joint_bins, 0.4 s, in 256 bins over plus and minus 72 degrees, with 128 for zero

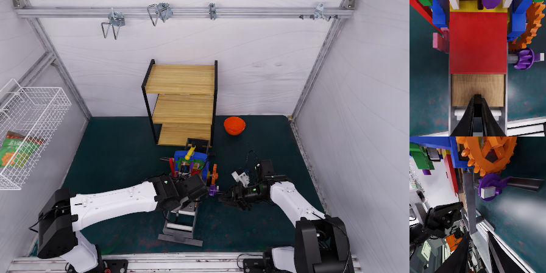R joints 5 74 39 -43 -61 18, 203 -139 121, 3 88 -48, -10 -48 -87, 30. L joints -65 96 75 -54 -21 -53, 207 7 121, 43 -7 -90, -16 -99 0, 12. Camera -139 -67 873, 66 0 -75, -1 -100 0

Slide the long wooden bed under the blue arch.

128 128 128 128 128 128 82 128 128 128 128 128 128 32
